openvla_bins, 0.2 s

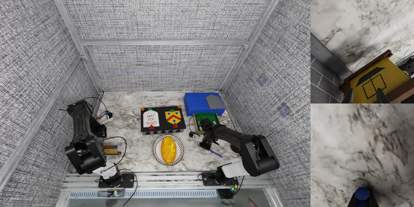R 330 294 888, 0 62 78, 51 -67 54, 16. L -309 186 760, 19 68 71, 83 27 -49, 31. Camera 889, 0 -63 -77

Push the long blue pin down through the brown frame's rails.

129 126 126 128 128 128 0 128 128 128 128 128 128 82
